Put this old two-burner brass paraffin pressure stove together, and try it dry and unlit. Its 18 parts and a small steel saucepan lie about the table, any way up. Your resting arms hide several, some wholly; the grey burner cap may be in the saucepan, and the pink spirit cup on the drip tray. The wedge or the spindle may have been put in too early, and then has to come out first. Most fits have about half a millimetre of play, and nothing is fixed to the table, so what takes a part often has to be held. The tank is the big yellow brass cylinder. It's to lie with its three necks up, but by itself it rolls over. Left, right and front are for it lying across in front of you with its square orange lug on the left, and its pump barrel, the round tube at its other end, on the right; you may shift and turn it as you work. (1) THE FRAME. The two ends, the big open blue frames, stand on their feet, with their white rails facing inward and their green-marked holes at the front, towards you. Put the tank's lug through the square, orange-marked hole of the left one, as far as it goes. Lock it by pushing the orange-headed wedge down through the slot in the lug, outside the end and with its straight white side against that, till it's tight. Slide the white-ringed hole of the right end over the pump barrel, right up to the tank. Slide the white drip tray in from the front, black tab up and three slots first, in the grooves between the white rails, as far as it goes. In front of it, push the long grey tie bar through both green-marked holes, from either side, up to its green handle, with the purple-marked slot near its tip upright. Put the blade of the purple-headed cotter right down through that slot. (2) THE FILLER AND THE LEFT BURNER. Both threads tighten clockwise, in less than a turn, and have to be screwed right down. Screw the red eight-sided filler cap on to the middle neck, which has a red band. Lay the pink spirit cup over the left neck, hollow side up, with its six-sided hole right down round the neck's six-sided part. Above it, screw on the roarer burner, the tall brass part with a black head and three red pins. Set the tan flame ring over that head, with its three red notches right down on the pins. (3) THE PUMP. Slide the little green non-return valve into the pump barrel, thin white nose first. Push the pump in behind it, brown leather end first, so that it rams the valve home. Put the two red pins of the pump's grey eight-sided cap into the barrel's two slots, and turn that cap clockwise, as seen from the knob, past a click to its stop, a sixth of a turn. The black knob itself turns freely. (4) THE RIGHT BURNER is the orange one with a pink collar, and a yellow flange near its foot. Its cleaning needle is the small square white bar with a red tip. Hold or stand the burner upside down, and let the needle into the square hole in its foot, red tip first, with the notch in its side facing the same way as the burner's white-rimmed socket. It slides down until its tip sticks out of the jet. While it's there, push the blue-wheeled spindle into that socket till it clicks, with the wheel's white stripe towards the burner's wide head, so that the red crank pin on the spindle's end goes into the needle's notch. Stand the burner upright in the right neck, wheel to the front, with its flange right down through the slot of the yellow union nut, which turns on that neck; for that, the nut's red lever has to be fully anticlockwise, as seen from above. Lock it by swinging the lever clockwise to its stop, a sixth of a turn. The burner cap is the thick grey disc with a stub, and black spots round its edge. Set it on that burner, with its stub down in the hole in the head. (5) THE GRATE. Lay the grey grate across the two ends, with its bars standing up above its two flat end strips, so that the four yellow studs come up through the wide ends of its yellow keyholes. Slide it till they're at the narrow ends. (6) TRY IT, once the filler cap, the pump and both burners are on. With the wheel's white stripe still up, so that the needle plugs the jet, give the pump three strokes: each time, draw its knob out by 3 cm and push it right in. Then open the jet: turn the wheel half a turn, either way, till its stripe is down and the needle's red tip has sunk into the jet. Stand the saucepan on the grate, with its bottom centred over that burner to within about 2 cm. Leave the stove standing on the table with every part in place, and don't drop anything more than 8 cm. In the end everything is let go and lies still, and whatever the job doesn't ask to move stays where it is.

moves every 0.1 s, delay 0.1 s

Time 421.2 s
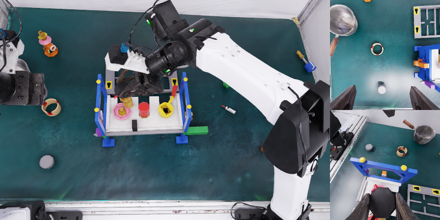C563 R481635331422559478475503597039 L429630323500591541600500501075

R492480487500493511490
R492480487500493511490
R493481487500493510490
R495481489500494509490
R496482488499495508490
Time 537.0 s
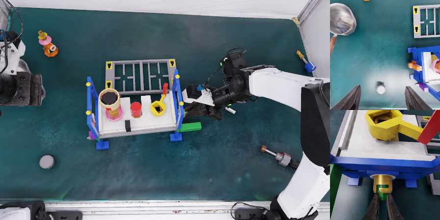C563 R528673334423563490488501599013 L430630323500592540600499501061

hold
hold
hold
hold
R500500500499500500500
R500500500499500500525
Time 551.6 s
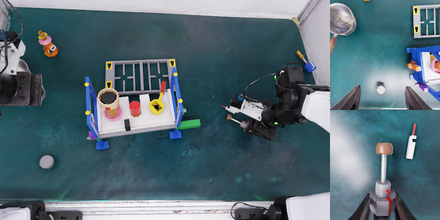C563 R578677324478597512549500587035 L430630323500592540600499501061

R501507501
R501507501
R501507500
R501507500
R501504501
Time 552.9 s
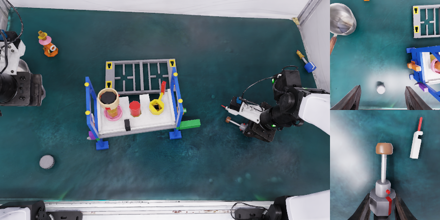C563 R578680324479597512549500587035 L430630323500592540600499501061

R500501500
R500500500
R500500500500500500525
R500500500500500500525
R500500500500500500523
R500497499
R500496499
R500497499
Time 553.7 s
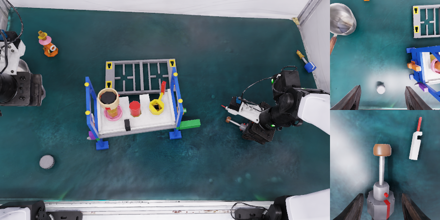C563 R578681325479597513549499587058 L430630323500592540600499501061

R501491498
R502486497
R505473496
R508461498
R507466500
R503478498
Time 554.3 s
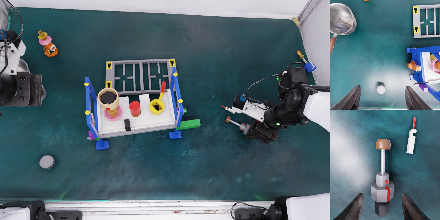C563 R580675324479597513550499586058 L430630323500592540600499501061

R500492495
R499495496
R499495500
R500495501
R500495502
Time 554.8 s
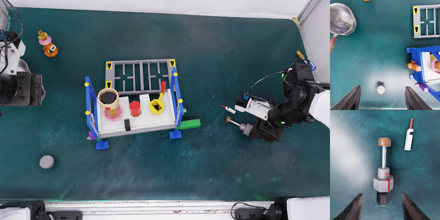C563 R580673323479597511550501587058 L430630323500592540600499501061

R500495503
R500496502
R500497502
R499498501
hold
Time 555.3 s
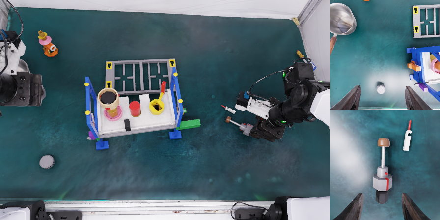C563 R580671323479597512549500587058 L430630323500592540600499501061

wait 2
R500498497500498508496
R501496493499496516500
R501498492501495523490
R497502492502493526493
R493507492505492528500
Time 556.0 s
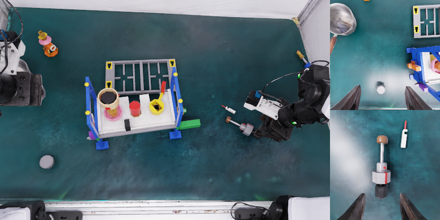C563 R583670323467593514549504587051 L430630323500592540600499501061

R492511492507493529500
R492512491510495528500
R492511494513496527500
R493509497516498524500
R495507499518500522500
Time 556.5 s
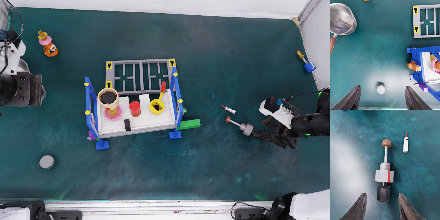C563 R585673321439577522545511588049 L430630323500592540600499501061

R495505499516500518500
R496504499516502516500
R497504499516503515500
R497505497514504514500
R496504497509502510500
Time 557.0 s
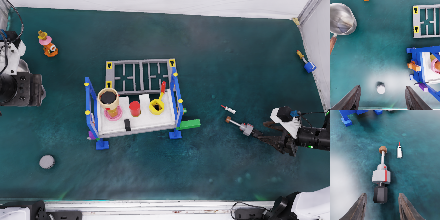C563 R586674321428558538548502588049 L430630323500592540600499501061

R494502498506500507500
R493502498503499505500
R493503496500500505500
R493505495499500505500
R493505494498500505500
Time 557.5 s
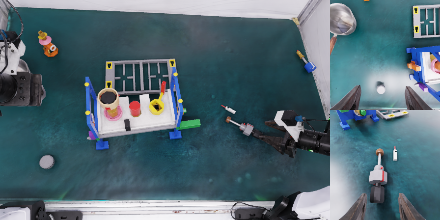C563 R587673322426552544549496587049 L430630323500592540600499501061

R493505495498500504500
R496502497
R498500499
hold
hold
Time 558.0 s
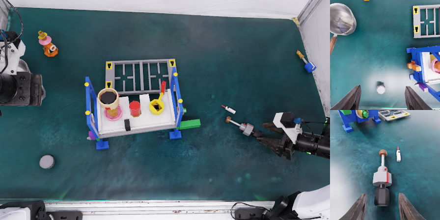C563 R585675320425550543549499587049 L430630323500592540600499501061

hold
R493505503
R489508506
R487508507
R490506510
R493505511
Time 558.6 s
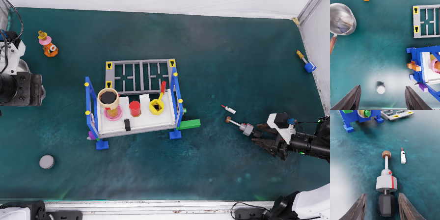C563 R581677320424550542548501588049 L430630323500592540600499501061

R494504511
R495502510
R495502510
R495502509
R496501508
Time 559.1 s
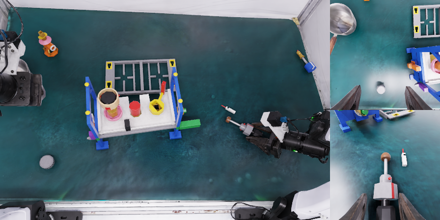C563 R578679323424550542549501587049 L430630323500592540600499501061

R498500507
R498500506
R498500505
R498499504
R499499504
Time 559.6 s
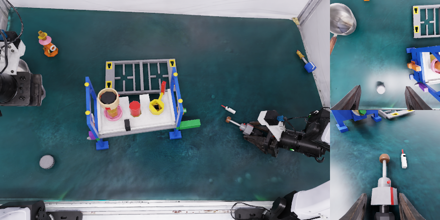C563 R577680324425550543549500587049 L430630323500592540600499501061

R499499503
R499499502
R499499502500499500492
R500498502500500500492
R500498502500500500495
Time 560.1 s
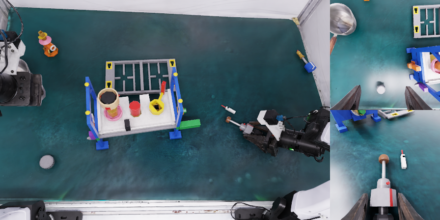C563 R577680324425550543549500587044 L430630323500592540600499501061

R501498502
R501499502
R501499502
R501499502501500500460
R501499502501500500460
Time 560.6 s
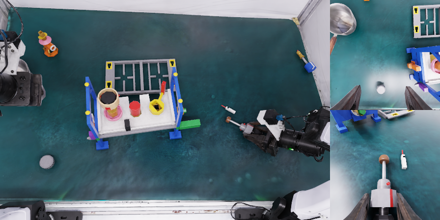C563 R577680324425550543550501587038 L430630323500592540600499501061

R501499501501500500466
R501499501501500500466
R500499501500500500466
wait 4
R499491500501499500490 L503498486499505500500
R499482501 L507496471499510499500
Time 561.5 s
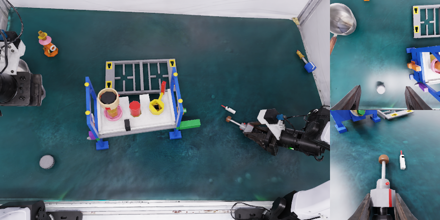C563 R577680325425550543550500587035 L430630323500592540600499501061

R499479501502499500490 L508496465499512499500
R494480506508495498490 L512497466498518498487
R489485509512491496490 L514501473497522498487
R484488512516488495490 L517504480496526497478
R485488516520487494490 L519505483497528496485
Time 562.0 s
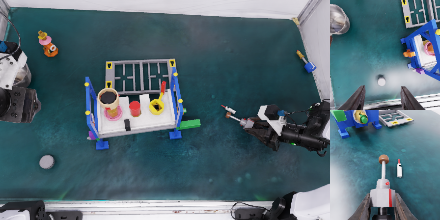C563 R575675327423549541545494589035 L433628313507591541599499484045

R486487519524487494490 L519503487499529495492
R486487521526487494490 L520502490501530495500
R484488521526487494490 L520501494502530494500
R483489521526486495490 L521502496503531494500
R482490520526486495490 L520503500504530493500
